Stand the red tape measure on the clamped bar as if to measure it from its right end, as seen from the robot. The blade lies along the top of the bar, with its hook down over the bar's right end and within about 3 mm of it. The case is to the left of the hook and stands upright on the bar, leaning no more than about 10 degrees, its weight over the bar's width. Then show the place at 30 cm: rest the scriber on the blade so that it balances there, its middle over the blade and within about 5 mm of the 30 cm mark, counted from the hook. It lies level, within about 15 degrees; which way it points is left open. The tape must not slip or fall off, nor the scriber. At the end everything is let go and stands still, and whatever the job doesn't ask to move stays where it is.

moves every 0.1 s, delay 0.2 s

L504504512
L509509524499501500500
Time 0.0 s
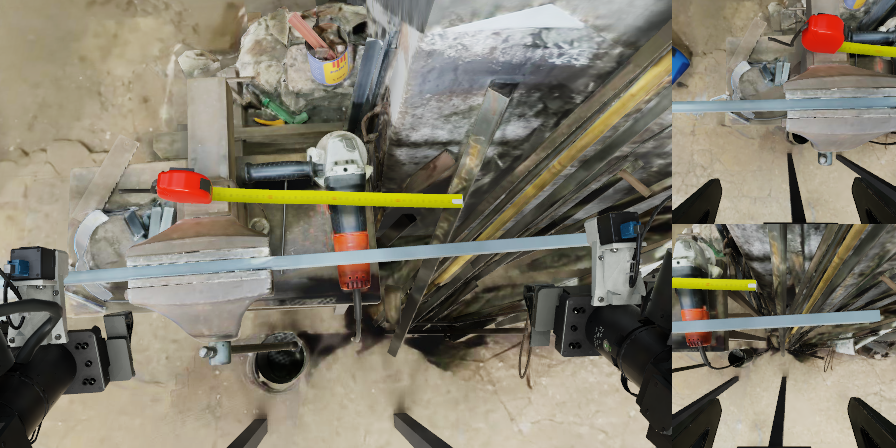C577 R571651267494589546600505504092 L434651260500587549600498504092

L513513534498502500500
L513516537497501500500
L511511533
L511507534500500501500
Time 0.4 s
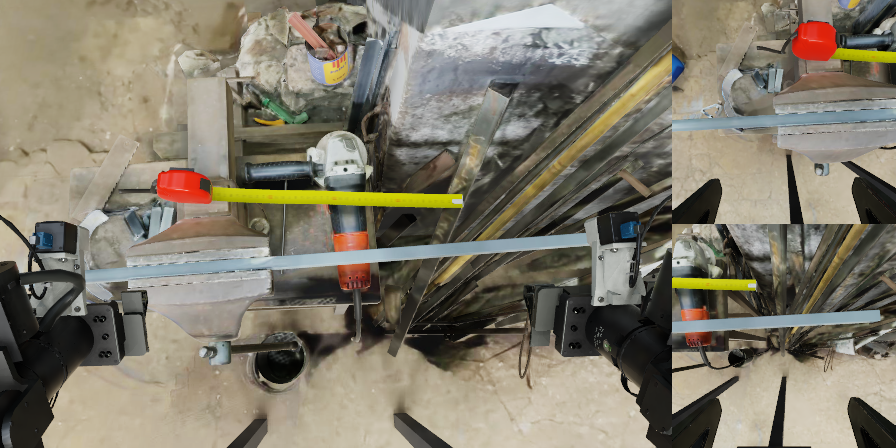C577 R571651267494589546600505504092 L438656269502588547600497500092

L511503536
L510501537502500501500
L511502537501500501500
L512502539
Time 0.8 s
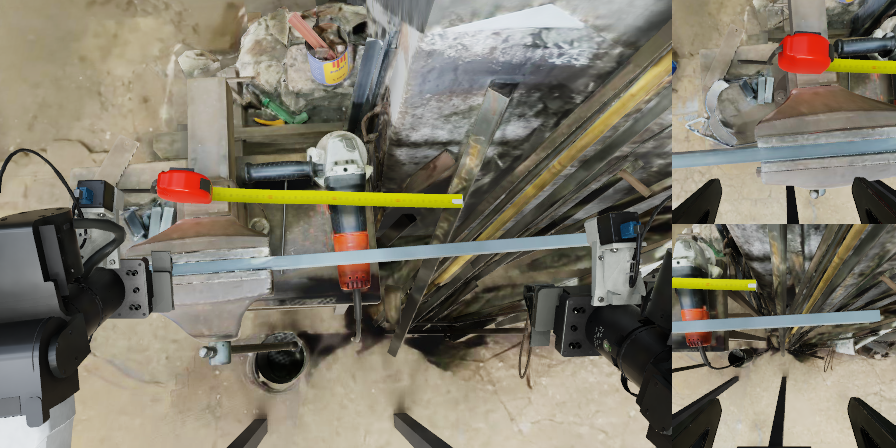C577 R571651267494589546600505504092 L442661280503590544600497498092

L512501538503501501500
L508504534
L505504530
L504504526
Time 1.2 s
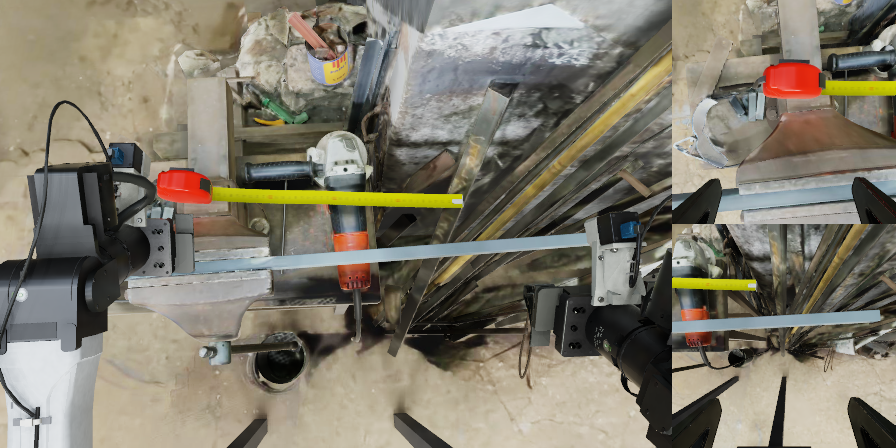C577 R571651267494589546600505504092 L446666291504591542600498496092

L504502522502500500500
L503499518
L502498516503500500500
L502497513504500500500
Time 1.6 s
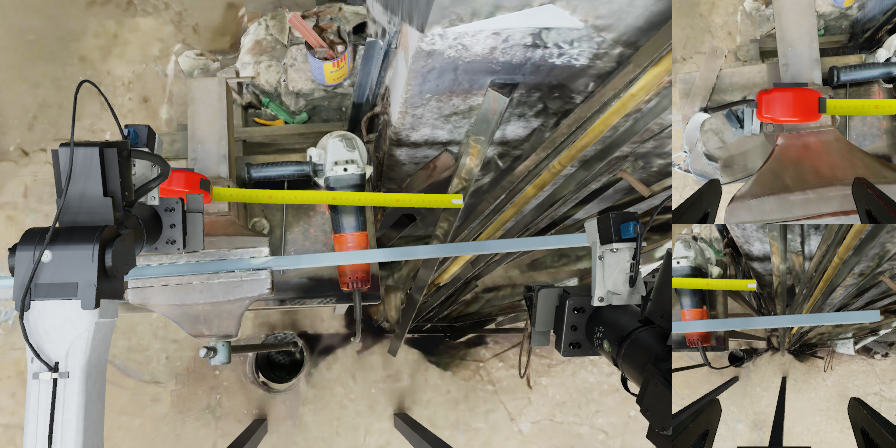C577 R571651267494589546600505504092 L447671297504591541600498496092

L502497513504500500500
L503499511
L503502511
L503503510
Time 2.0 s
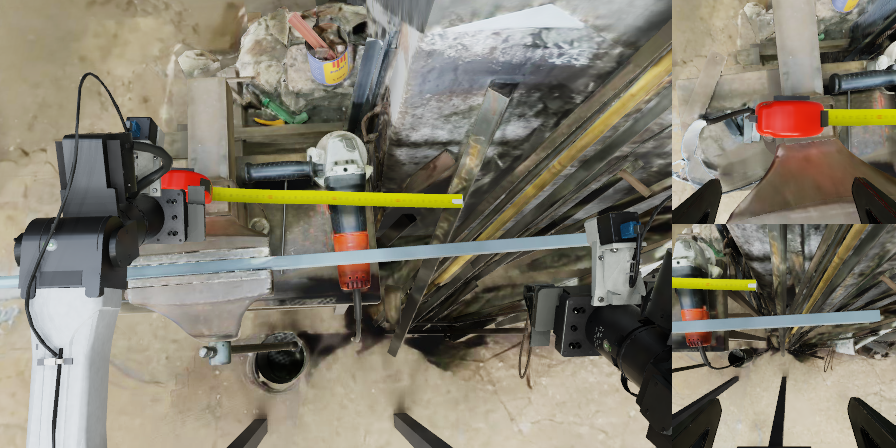C577 R571651267494589546600505504092 L447671300504590543600498496092

L502502509
L502500506
L502499505
L502499504
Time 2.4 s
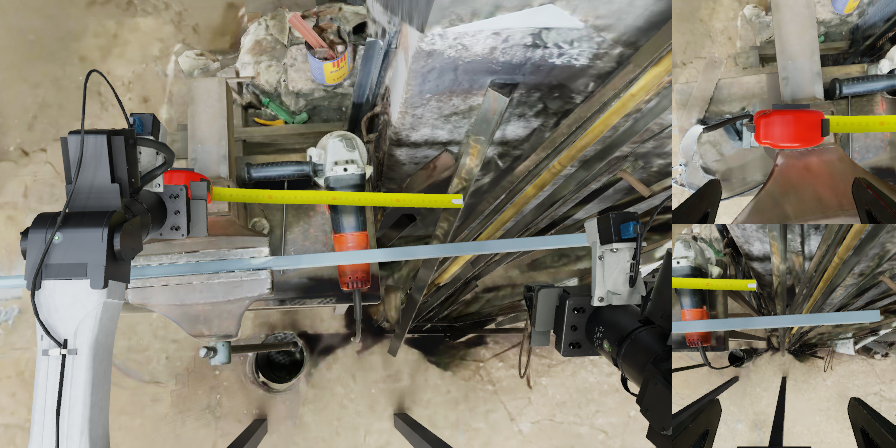C577 R571651267494589546600505504092 L447673302504590543600498496092

L502499504
L502499504
L502499504
L502499504
L501499503
L501498503
L501498503
L501498503
L501498503
L501498503
L501498503
L500497503
L500496503
L499496502
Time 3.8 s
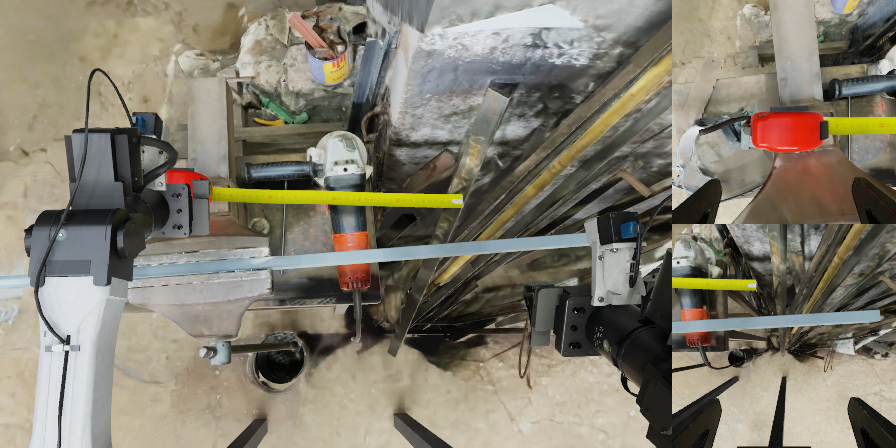C577 R571651267494589546600505504092 L447674302504590543600498496092

L499496502
L500496502
L499496501
L499496501
L500510505500499501500
L500524509
L500526504
L500534501494499501500
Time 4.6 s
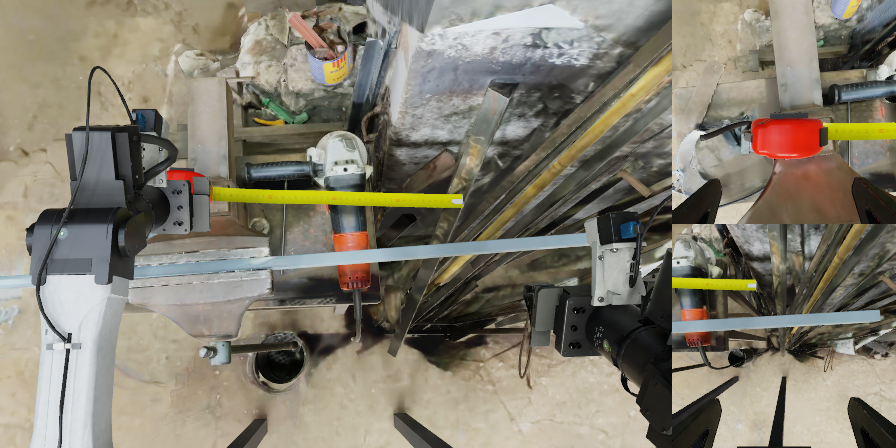C577 R571651267494589546600505504092 L448673306504588547600498496092

L500531504496499501500
L500526504497500501500
L499527501496500501500
L499524501496500500500
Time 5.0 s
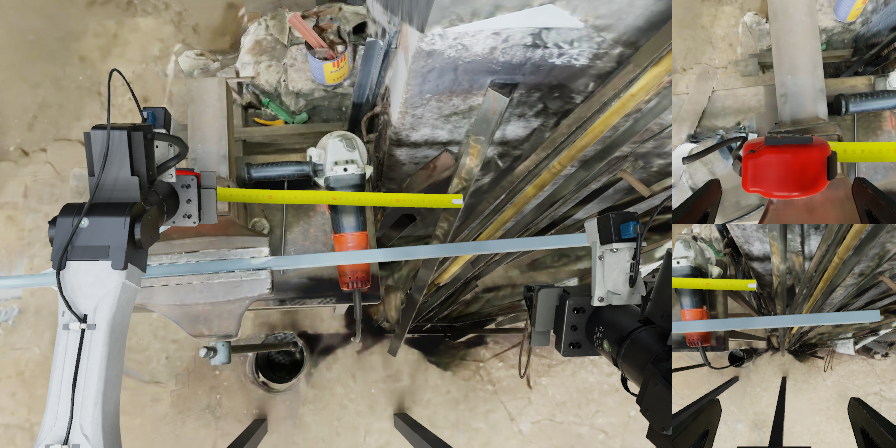C577 R571651267494589546600505504092 L448682308503589546600498496092

L499522500496500500500
L499521499496500500500
L499518498497500500500
L499517498
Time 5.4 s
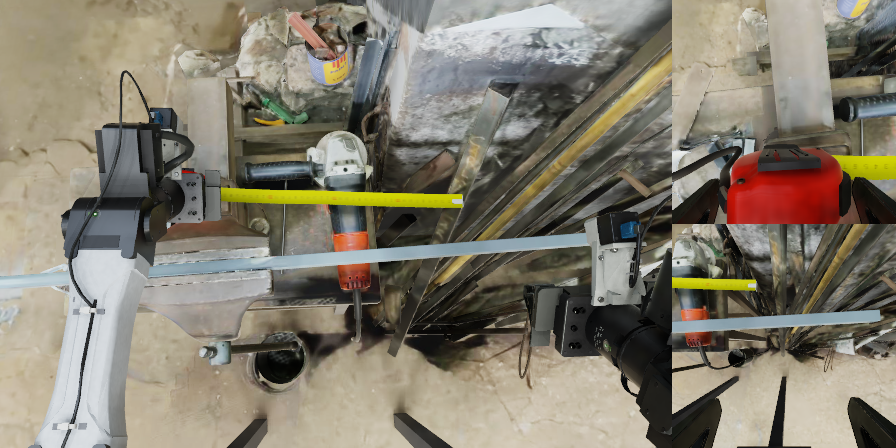C577 R571651267494589546600505504092 L448686310503589545600499496092

L499517498497500500500
L499515496497500500500
L499513495496500500500
L499508496497500500500
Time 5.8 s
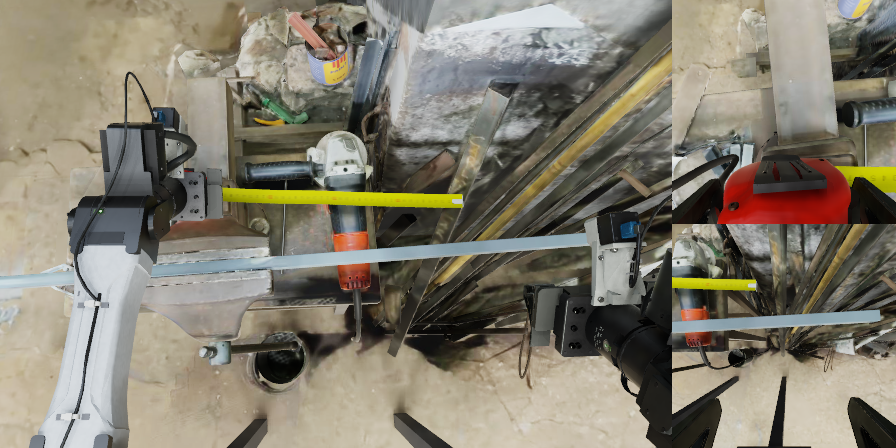C577 R571651267494589546600505504092 L448688312503589545600499496092

L500505497498500500500
L500503497
L500503497
L499503497
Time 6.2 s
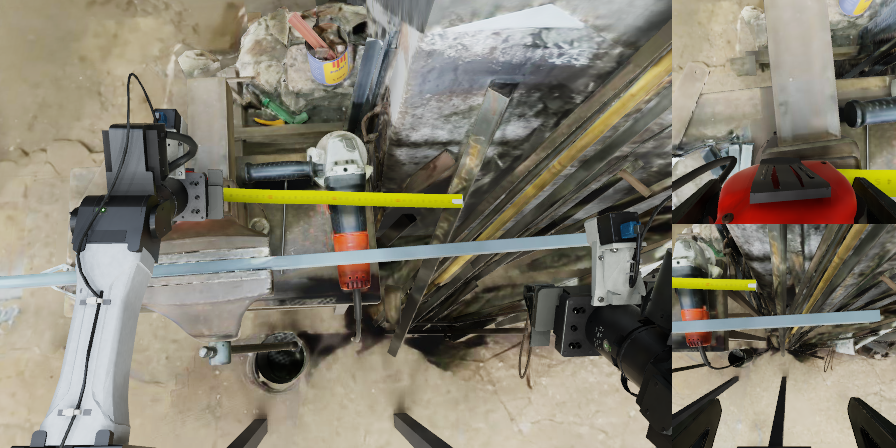C577 R571651267494589546600505504092 L448689312503589545600499497092

L499503497
L499503497
L500503497
L500503497
L499503497
L499503497
L500503497
L500503497
L500503497
L499503497
L500501499499500500492
L500500500500500500492
L500500500500500500480
L500499500500500500483
L500499500500500500492
L500500500500500500493
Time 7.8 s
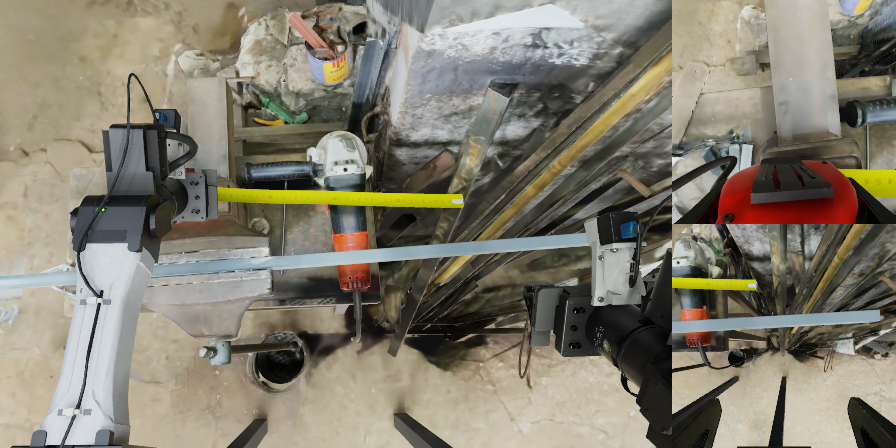C577 R571651267494589546600505504092 L448689312503589545600499497076

L500499500500500500493
L501491498
L502483495
L504465491
L505447491503500500490
L508428493507500500490
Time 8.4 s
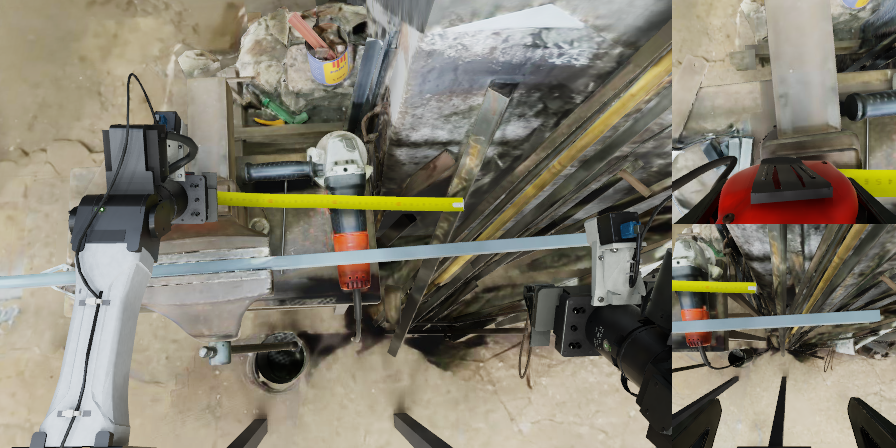C577 R571651267494589546600505504092 L448689308503592539600499497076

L510418494510500499490
L520431491510499499490
L528448490509498499490
L532462486507497499490
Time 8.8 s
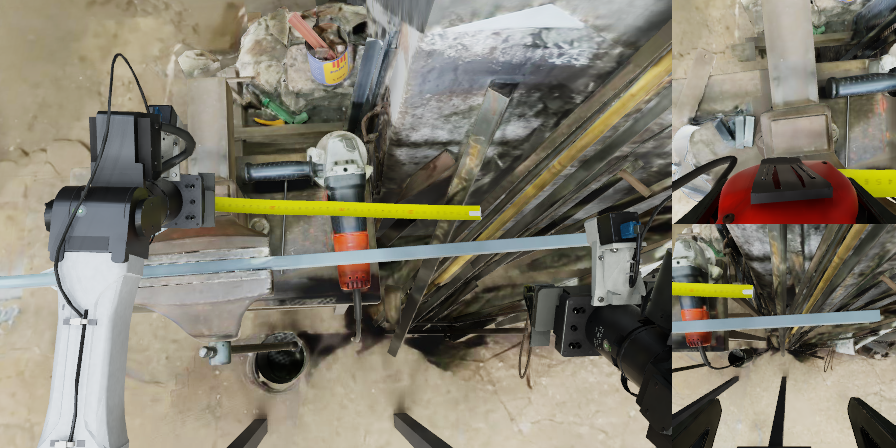C577 R571651267494589546600505504092 L452670304503592540600499496076

L535467484507496499490
L534467485509494499490
L534467483509493499490
L534466481509493498490
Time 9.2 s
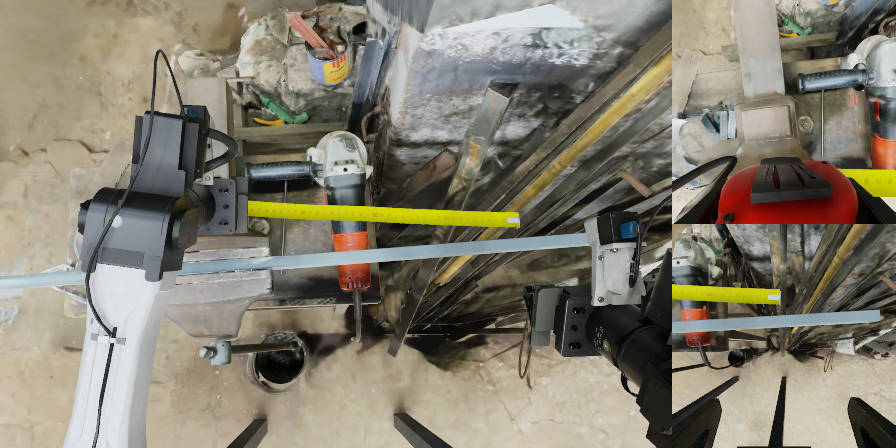C577 R571651267494589546600505504092 L465669300502593537600500496076

L533465480509492498490
L532463481510492498490
L531463483511492498490
L532467485511492497490
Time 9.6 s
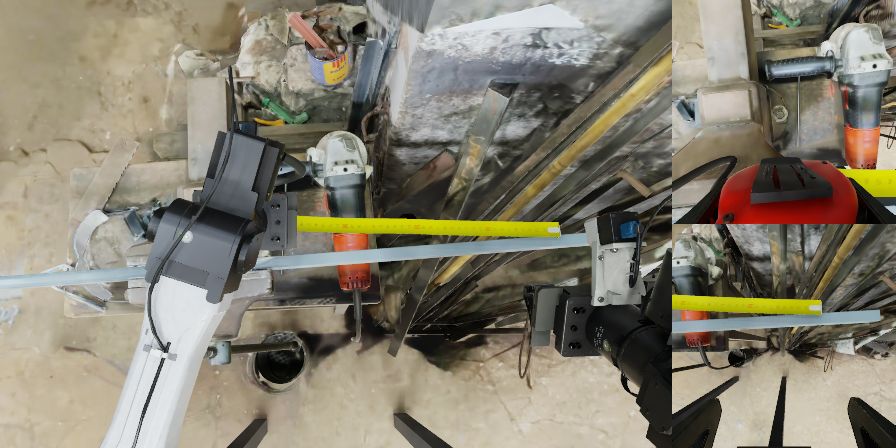C577 R571651267494589546600505504092 L480668294500593536600501498076

L531471486510492497490
L530478489508492497490
L528485493507493498490
L523493497506493499490
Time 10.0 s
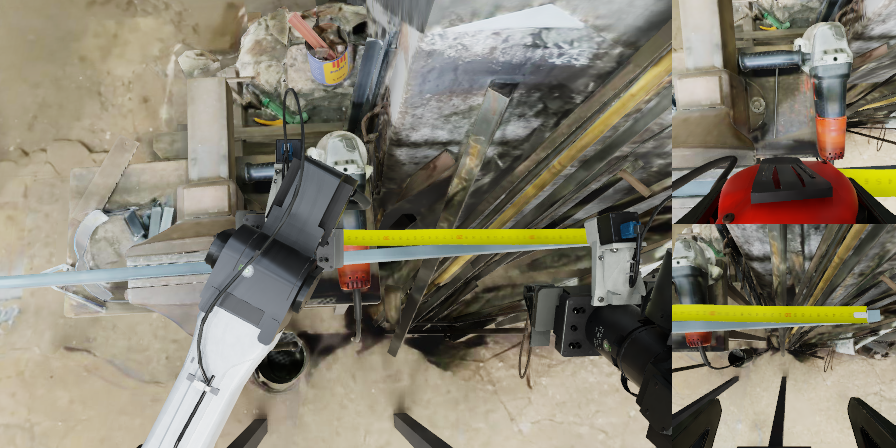C577 R571651267494589546600505504092 L493663288500592540600500501076

L518496498505494499490
L510492500505495499490
L507489501506496499490
L506488503506496499490
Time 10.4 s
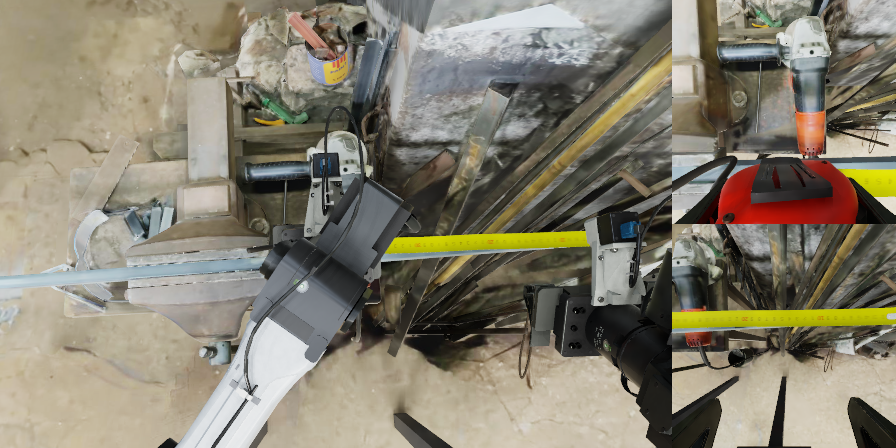C577 R571651267494589546600505504092 L501666285498592540600500504076

L506489502506497499490
L506490502506498499490
L505490502505498499490
L505491503505498499490
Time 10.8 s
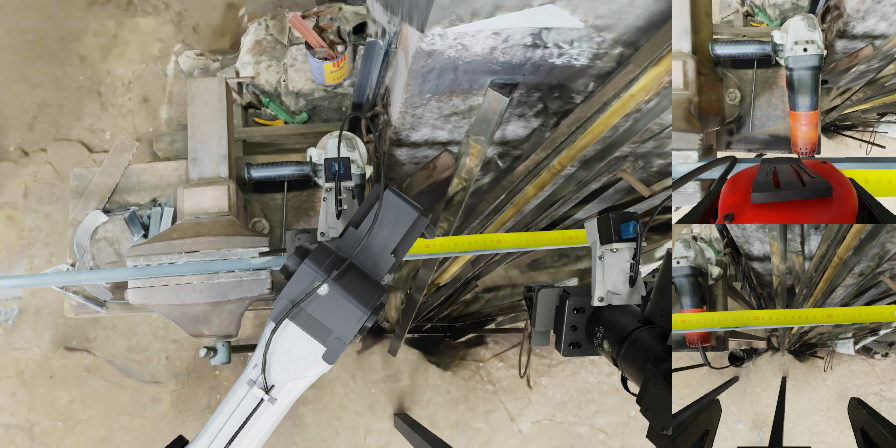C577 R571651267494589546600505504092 L504667285498591541600500505076

L505492503505498499490
L503490503505498499490
L501487504506498499490
L499487505506498499490
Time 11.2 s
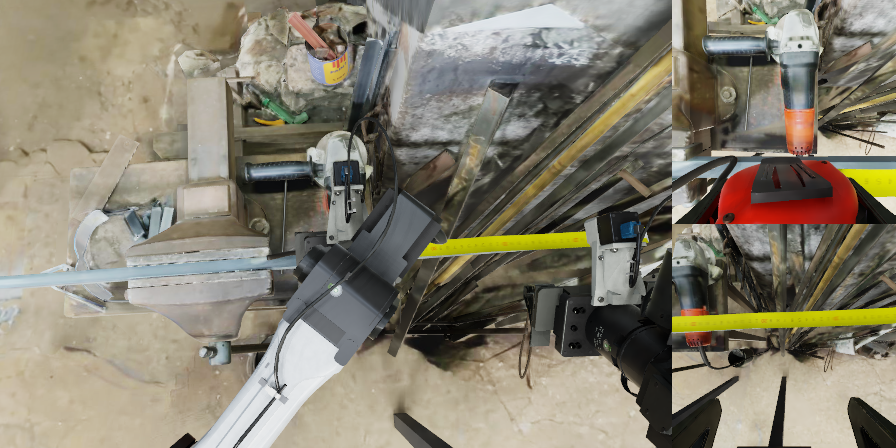C577 R571651267494589546600505504092 L507668284498591541600500505076

L498486505506499499490
L498486505505499499490
L498486504505499499490
L498486504505499499490
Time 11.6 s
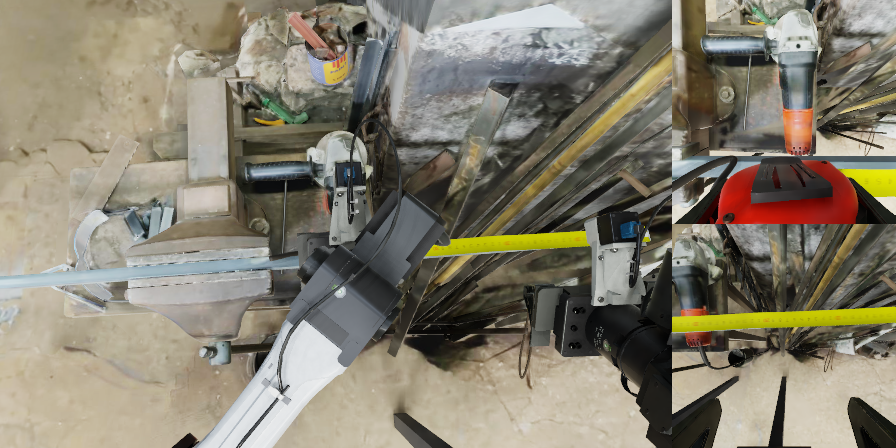C577 R571651267494589546600505504092 L507668284497591541600500506076

L497486504505499499490
L497486504505499499490
L497486504505499499490
L497486504505499499490
L497486504505499499490
L497487503505499499490
L497489502504499499490
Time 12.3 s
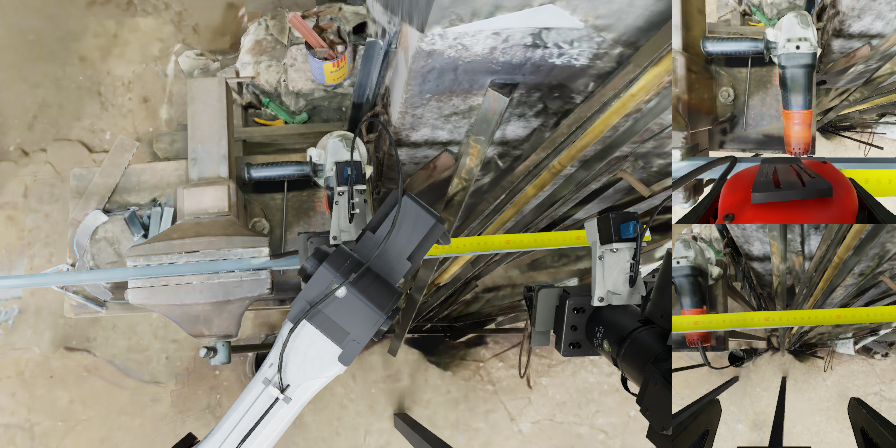C577 R571651267494589546600505504092 L507668285498591542600500506076

L498491501503499499490
L498491500
L499491500
L499492500
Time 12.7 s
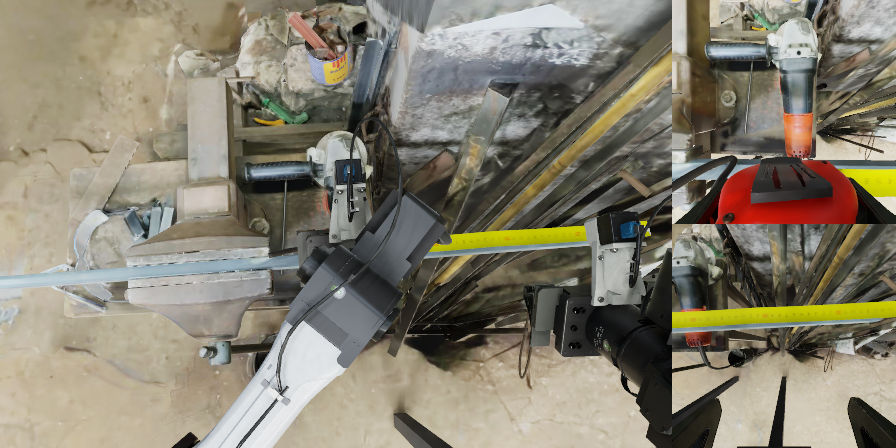C577 R571651267494589546600505504092 L507667285497590543600500506076

L499492500
L499492500
L499493500
L499493500
L499493499
L499493499
L499493500
L499493500
L499493499
L498494499
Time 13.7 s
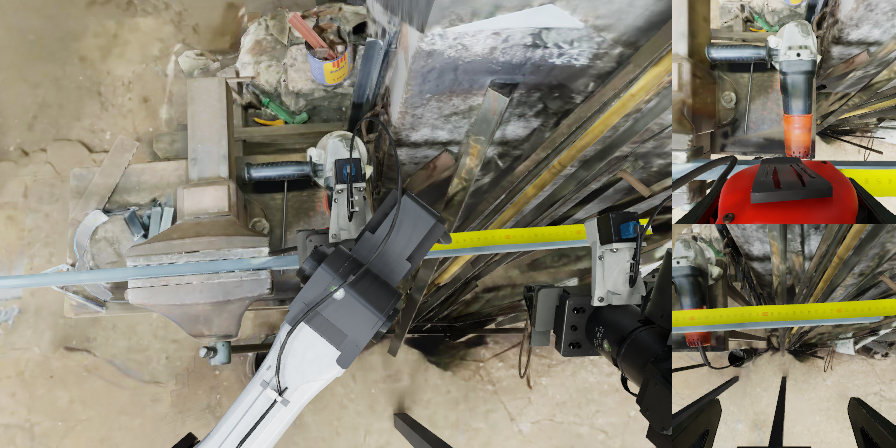C577 R571651267494589546600505504092 L507666286497590544600500507076

L498495499
L498495499
L498495499
L498495499
L498495499
L498495499
L498495499
L498495499
L498495499
L496499498
L493502497
L491503494
L489502493
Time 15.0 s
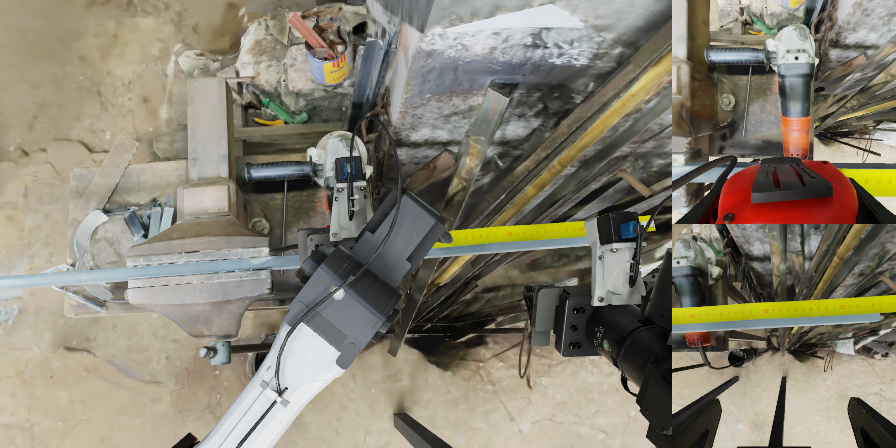C577 R571651267494589546600505504092 L507667286498589545600499507076

L489500494
L488501494
L489500495
L488500496
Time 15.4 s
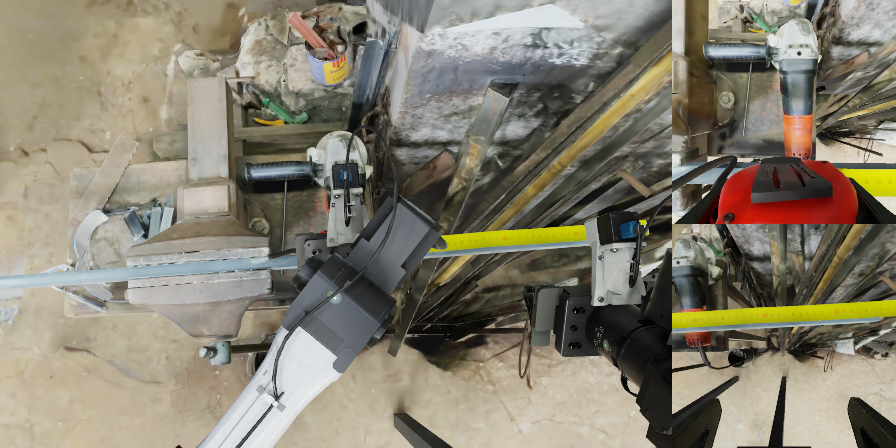C577 R571651267494589546600505504092 L506669285498589545600499507076

L487500497
L485501496
L487499496
L490498496
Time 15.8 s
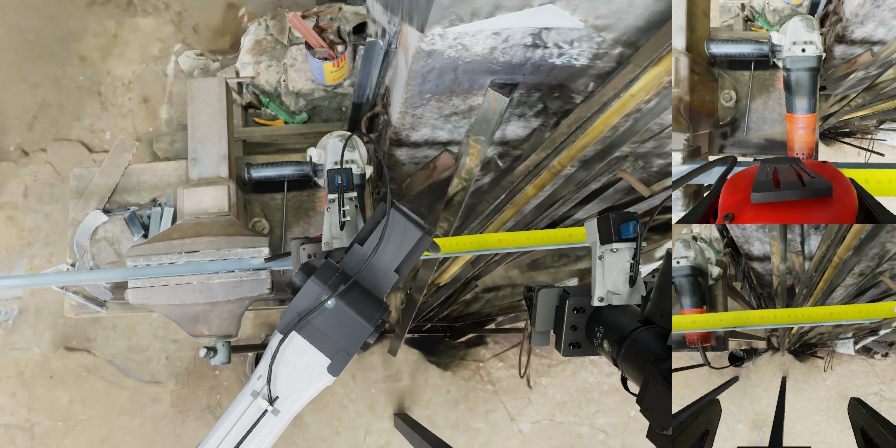C577 R571651267494589546600505504092 L504671284498589545600499508076

L493497497
L493497497
L493498497
L493498497
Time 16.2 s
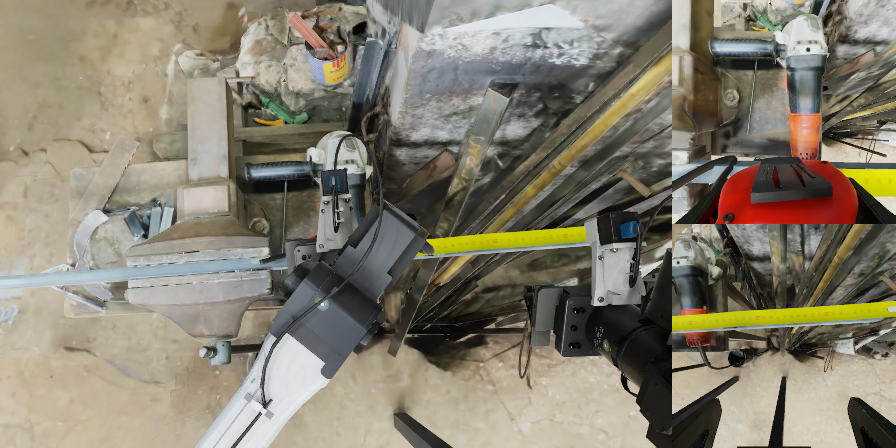C577 R571651267494589546600505504092 L504671284497589545600499508076

L493497497
L493497497
L493497498
L493497498
L494497498
L494497497
L494497498
L493497498
L492499497
L490501497500500501490
L488503496
